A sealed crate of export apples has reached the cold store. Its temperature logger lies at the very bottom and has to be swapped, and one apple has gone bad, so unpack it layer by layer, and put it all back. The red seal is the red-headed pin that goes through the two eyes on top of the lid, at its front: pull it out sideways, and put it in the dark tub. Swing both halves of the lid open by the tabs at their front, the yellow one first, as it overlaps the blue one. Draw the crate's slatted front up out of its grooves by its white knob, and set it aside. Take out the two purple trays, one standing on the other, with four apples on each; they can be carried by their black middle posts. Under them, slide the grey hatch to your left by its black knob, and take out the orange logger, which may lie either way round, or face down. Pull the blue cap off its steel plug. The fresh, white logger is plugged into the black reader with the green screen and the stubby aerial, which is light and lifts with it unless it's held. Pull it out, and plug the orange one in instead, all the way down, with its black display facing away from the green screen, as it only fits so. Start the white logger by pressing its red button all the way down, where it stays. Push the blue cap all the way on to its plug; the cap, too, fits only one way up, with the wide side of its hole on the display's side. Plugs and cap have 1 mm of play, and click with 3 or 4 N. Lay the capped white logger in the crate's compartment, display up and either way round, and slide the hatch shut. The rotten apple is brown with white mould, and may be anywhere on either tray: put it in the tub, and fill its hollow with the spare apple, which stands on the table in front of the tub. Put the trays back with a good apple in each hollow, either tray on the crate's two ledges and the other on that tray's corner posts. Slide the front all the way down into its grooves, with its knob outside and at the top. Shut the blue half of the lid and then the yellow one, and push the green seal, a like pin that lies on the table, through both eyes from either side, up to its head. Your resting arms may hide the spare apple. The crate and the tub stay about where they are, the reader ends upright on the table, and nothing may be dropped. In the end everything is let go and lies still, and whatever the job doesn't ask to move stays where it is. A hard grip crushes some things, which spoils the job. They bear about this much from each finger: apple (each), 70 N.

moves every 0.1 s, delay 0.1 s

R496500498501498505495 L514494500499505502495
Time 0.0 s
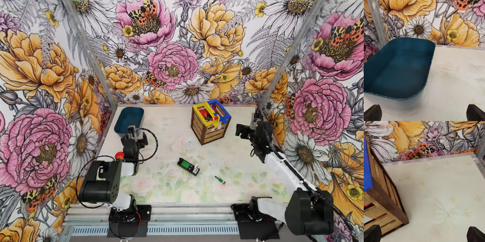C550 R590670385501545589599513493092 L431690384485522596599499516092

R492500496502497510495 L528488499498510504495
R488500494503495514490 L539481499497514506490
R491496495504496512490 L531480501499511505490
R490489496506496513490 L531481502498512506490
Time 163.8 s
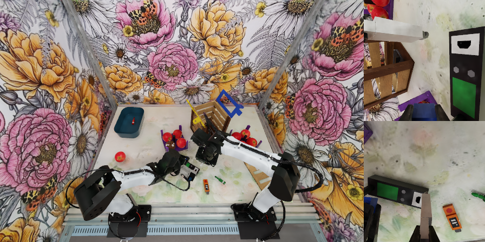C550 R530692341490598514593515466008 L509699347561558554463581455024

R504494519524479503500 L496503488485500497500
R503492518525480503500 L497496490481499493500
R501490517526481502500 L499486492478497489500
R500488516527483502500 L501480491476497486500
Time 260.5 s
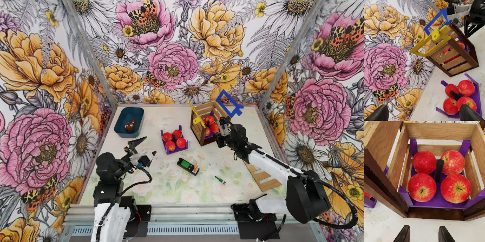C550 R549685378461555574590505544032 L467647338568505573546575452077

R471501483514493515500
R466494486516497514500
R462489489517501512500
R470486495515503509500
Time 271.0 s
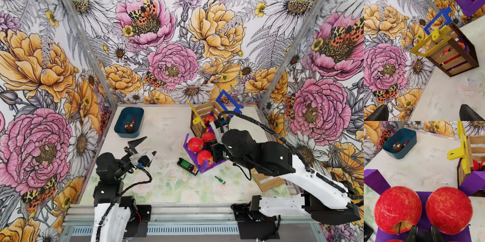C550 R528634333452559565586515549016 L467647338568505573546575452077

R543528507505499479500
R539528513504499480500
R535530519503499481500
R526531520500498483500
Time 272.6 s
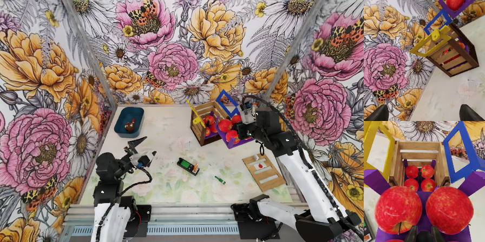C550 R563641368475561575594496534016 L467647338568505573546575452077

R468502550498493504500
R473504537498493504500
R473510537497493503500
R472515538496494503500
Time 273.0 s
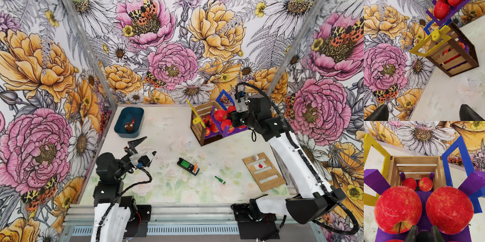C550 R559638379474559577594496534016 L467647338568505573546575452077

R468517545495494503500
R471519537495494503500
R472521537496494502500
R472520537496495503500
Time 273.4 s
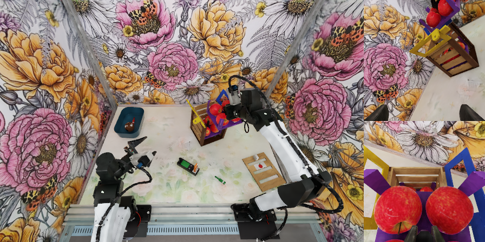C550 R554639390474559576594496535016 L467647338568505573546575452077

R471518541496495503500
R472518537496495503500
R476524530496495503500
R479527523495495503500
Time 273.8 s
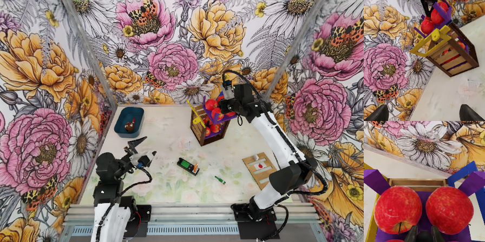C550 R549640400473559576593496536016 L467647338568505573546575452077

R480528521495495503500
R480526520496495503500
R480525519496495503500
R481523516496496503500
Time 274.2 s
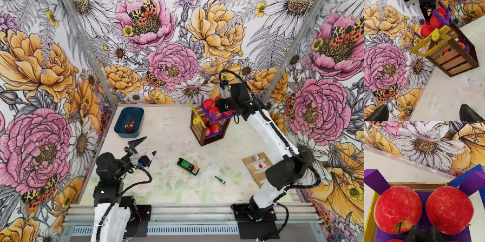C550 R548643404473560576593496536016 L467647338568505573546575452077

R481522515496496503500
R481522515497496503500
R482523515496495503500
R483523514496496503500
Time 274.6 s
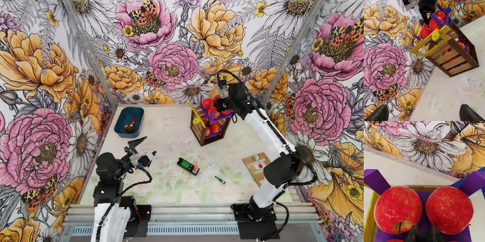C550 R547644406473559576593496536016 L467647338568505573546575452077

R484522512496496503500
R485520510496496503500
R485519508496495503500
R485519508496495503500
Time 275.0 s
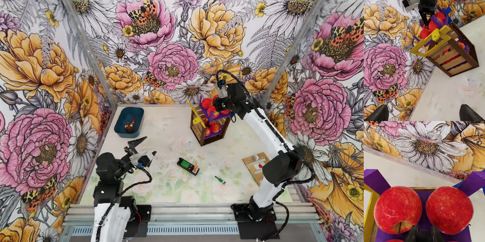C550 R546645407473559576593496536016 L467647338568505573546575452077

R485520508496495503500
R485520508496495503500
R487518506496496503500
R490513503496497502500
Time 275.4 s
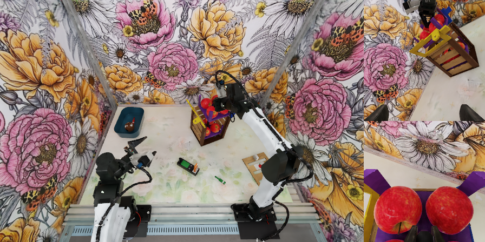C550 R545647409472560575593497537016 L467647338568505573546575452077

R494505499498498502500
R497499498
R500496498
R502497499
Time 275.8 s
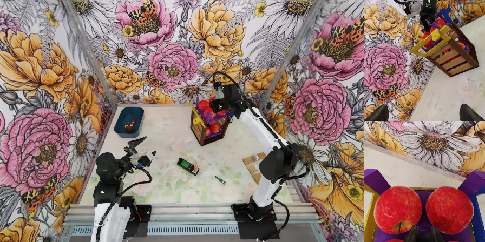C550 R542651410469561572592500540016 L467647338568505573546575452077

R502497499
R502497499
R502501499
R502504500502500501500
R502509500
R502515499503500501500
R503519496
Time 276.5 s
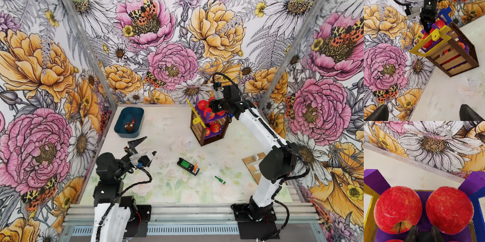C550 R542653411468560573592500540016 L467647338568505573546575452077

R503517495
R503518496503500501500
R502517497504500501500
R502510497505500501500
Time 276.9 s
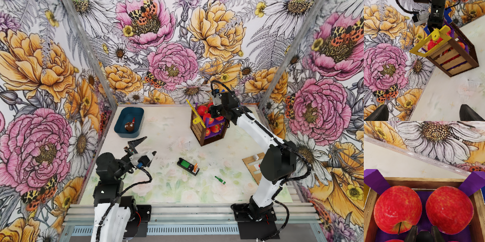C550 R542665410469562572592500540016 L467647338568505573546575452077

R502509497504500501500
R503507498504501501500
R503506498504501501500
R503506497504501501500
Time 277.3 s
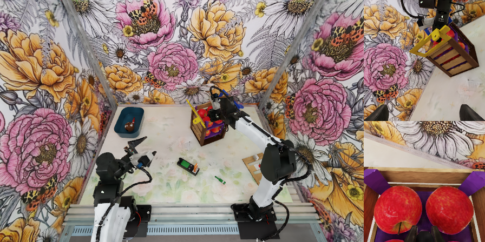C550 R542670410468561572592500540016 L467647338568505573546575452077

R503505497503501501500
R503503498
R502502499
R502503500
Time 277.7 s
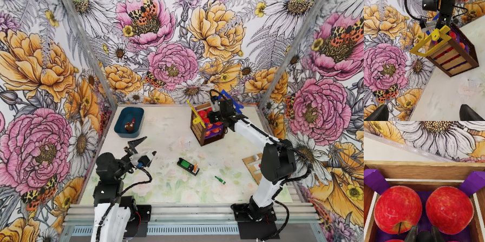C550 R542673411468560573592501540016 L467647338568505573546575452077

R502507499
R502510499
R502511498
R503510498
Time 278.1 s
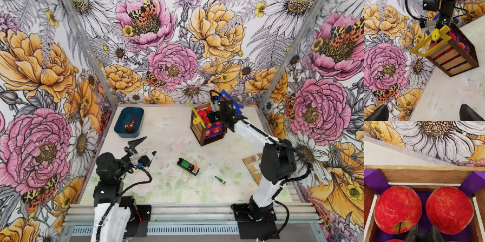C550 R542673411467558575592501540016 L467647338568505573546575452077

R503510498
R502509497
R503509497
R503509497
R503508498
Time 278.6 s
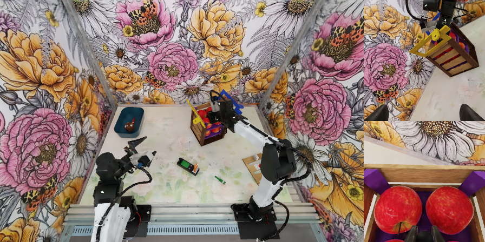C550 R542674411467558575592501539016 L467647338568505573546575452077

R502505498
R502505497
R502505497
R502505497
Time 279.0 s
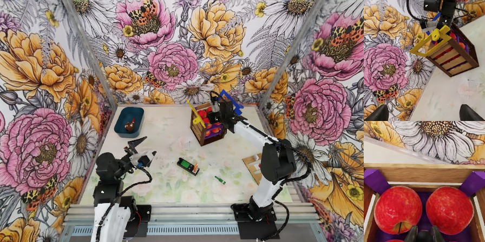C550 R542674412468557575592500539016 L467647338568505573546575452077

R502505497
R502505497
R502505497
R501505497
R501505497
R501505497
R501504497
R501504498
R501504498
R501504498
R501504498
R501504498
R501504498
R501504498
R501504498
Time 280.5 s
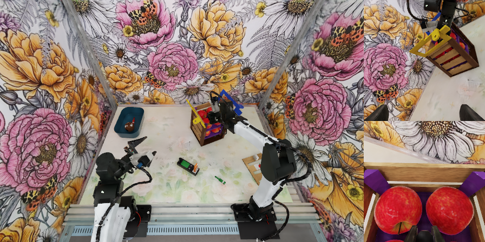C550 R542674411468557575592500539016 L467647338568505573546575452077

R500503499
R500503499
R500503499
R500503500499500499517
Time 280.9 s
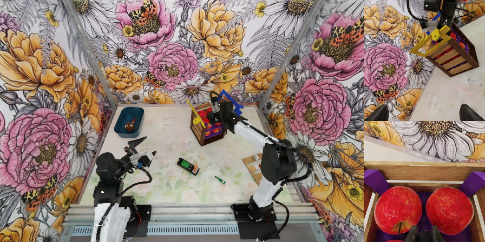C550 R542674411468558575592500539016 L467647338568505573546575452077

R500502500499500499517
R500503500499500499511
R500506500
R500507500
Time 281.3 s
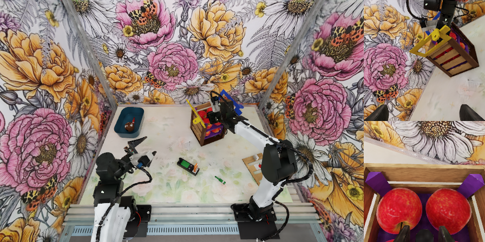C550 R542673411468557576592500539032 L467647338568505573546575452077

R500506500
R507493484
R514478467497500499500
R521475456495499497500
R525478453494498496500
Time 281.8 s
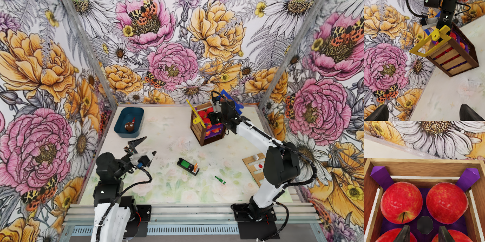C550 R545667404468558575592500539032 L467647338568505573546575452077

R524495458491498494500
R528518459485497491500
R529530459481496489500
R530531456480496488500
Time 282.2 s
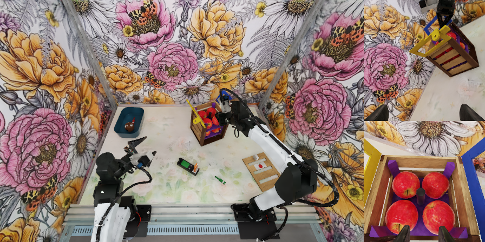C550 R551660395470561573592498539032 L467647338568505573546575452077

R521524466485496491500
R522522466485496491500
R525523465484497491500
R531524462483498490500
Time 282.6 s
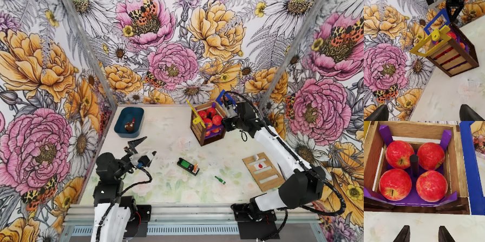C550 R560664385476573564591494541032 L467647338568505573546575452077

R534523462482499489500
R536523462482500489500
R535524464482500489500
R537526467481501489500
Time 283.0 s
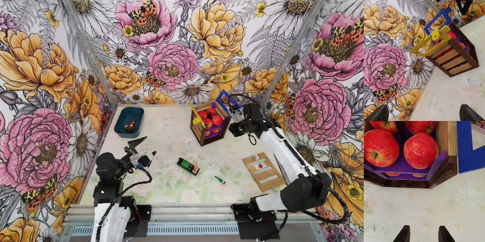C550 R571668376485583553591492540032 L467647338568505573546575452077

R538526469481501490500
R538526472482502491500
R538529475481501493500
R537533478480501494500
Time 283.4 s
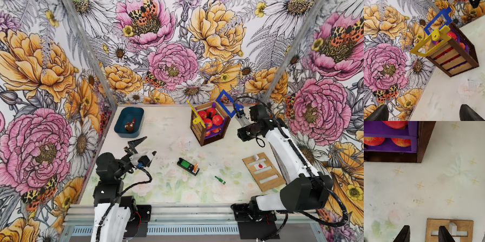C550 R583673369494591542592489536032 L467647338568505573546575452077

R537537480479501496500
R536541482477501497500
R535541482477500498500
R534540482478500499500
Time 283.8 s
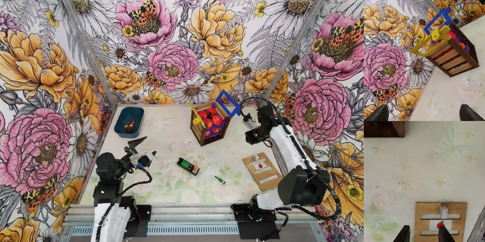C550 R596682366500596526594491533032 L467647338568505573546575452077

R523529485483499500500
R523527486484499500500
R525527485483499500500
R529530486482500500500
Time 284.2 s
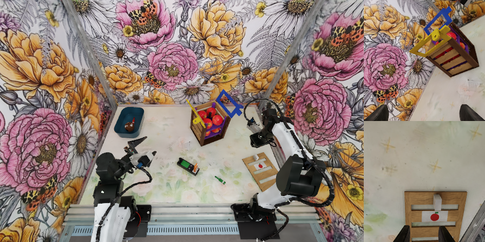C550 R603688364501599515595494532032 L467647338568505573546575452077

R524527486483500500500
R515526487486499501500
R508524489490498501500
R505524489491498502500
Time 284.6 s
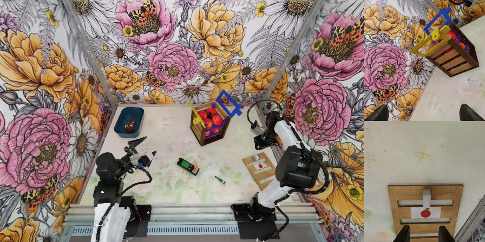C550 R611695363503600505595496530032 L467647338568505573546575452077

R504526488491498502500
R503527488491499502500
R502526488491499502500
R502523488492499502500
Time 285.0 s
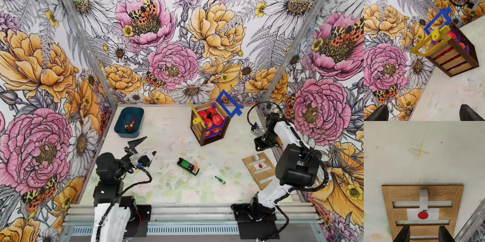C550 R613698362503600503595496531032 L467647338568505573546575452077

R502523488492499503500
R502523487492499503500
R501522488491499503500
R499520488492499503500
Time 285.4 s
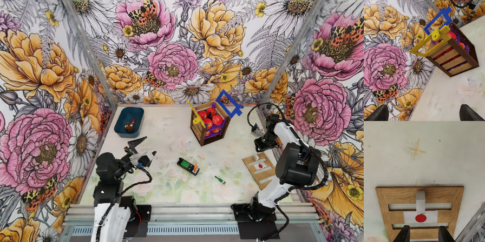C550 R614701362504600502595496530032 L467647338568505573546575452077

R498517488492499503500
R498515487492499503500
R498514487492499503500
R497514487492499503500
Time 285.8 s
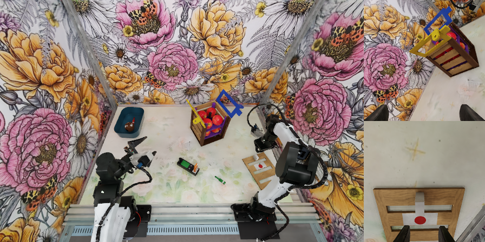C550 R614702363504600502595496530032 L467647338568505573546575452077

R498514487492499503500
R498513488493499502500
R498508491495500502500
R498502494
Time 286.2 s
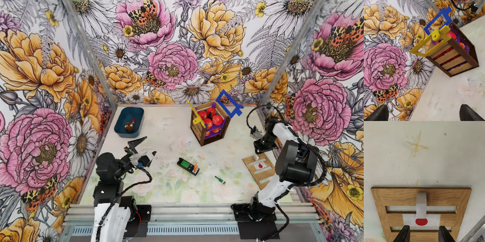C550 R614705361502600497595499531032 L467647338568505573546575452077

R498500497
R499500498
hold
hold
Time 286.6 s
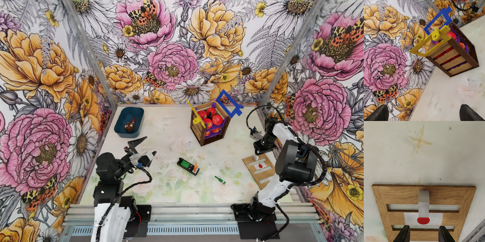C550 R614705360502600495595500531032 L467647338568505573546575452077

hold
R499508499
R499517499
R500525499
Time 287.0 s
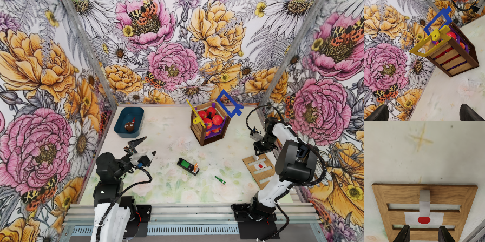C550 R614707358501600494595501531032 L467647338568505573546575452077

R501527502501500500500
R502527506
R503527508504499499500
R503518509504499499500
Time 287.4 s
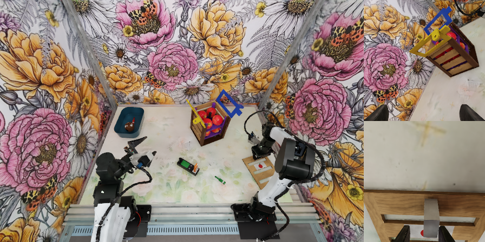C550 R613716356500600491595503531032 L467647338568505573546575452077

R503509509504500499500
R503502510504500499495
R502500508504500499495
R502500506503500499490
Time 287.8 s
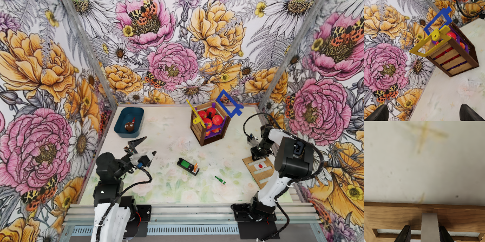C550 R614719357501600492595502531028 L467647338568505573546575452077

R501500505503500499490
R501500504502500500490
R500500502501500500491
R500499501501500500492
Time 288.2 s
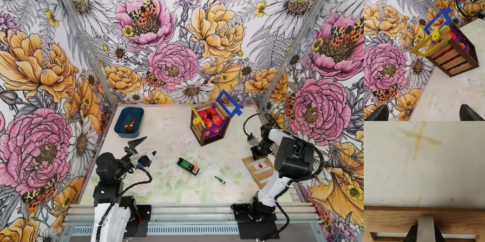C550 R614719359501600494595501531015 L467647338568505573546575452077

R499499500500500500493
R499499500500500500495
R499499500500500500495
R500479500500500500505
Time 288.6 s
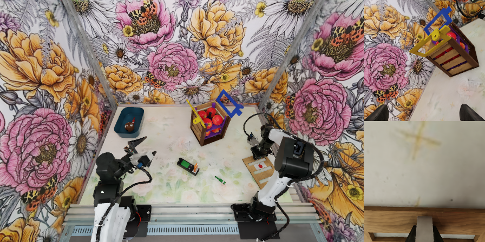C550 R614719359501600494595501531014 L467647338568505573546575452077

R500459500
R500460500
R500468500
R499481495
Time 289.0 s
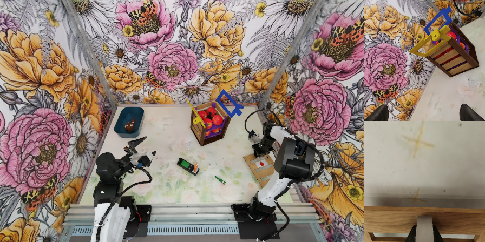C550 R614711360501600496595500531014 L467647338568505573546575452077

R498489494
R499490497
R500490498
R500490500
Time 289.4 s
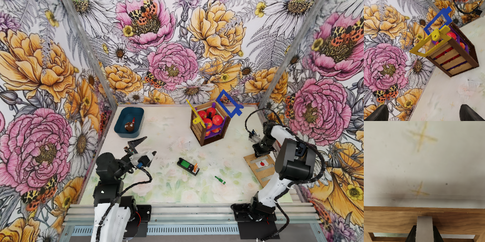C550 R614711358500600493595502531014 L467647338568505573546575452077

R501491502
R501494503
R501498501
hold
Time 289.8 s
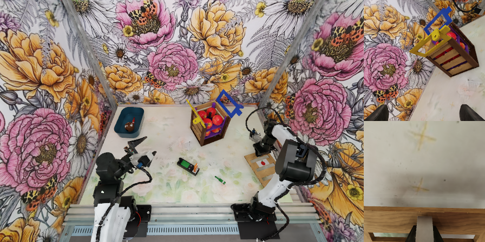C550 R614709359501600494595501531014 L467647338568505573546575452077

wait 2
R488484503508499503500
R475468506515497506500
R464455508521496509500
R457452508523495511500
